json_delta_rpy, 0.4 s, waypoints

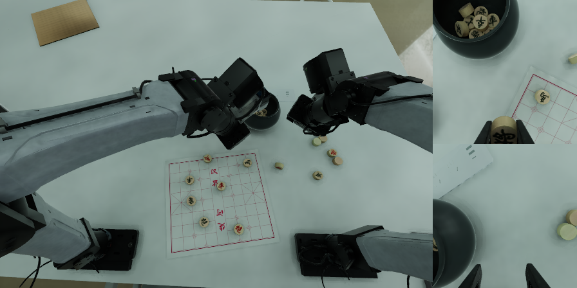R 336 -237 100, 37 -6 -93, -51 -85 -14, 45. L 286 -47 121, 26 -33 -91, -82 -58 -2, 25. Camera 58 -3 561, 40 1 -92, 2 -100 -1

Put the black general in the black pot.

{"right": {"position": {"x": -13.8, "y": -91.2, "z": -39.1}, "rotation": {"roll": 0.2, "pitch": 4.0, "yaw": -16.2}}, "left": {"position": {"x": 102.0, "y": -80.9, "z": 1.0}, "rotation": {"roll": -7.1, "pitch": -3.2, "yaw": 6.2}, "grip": 0.15}}
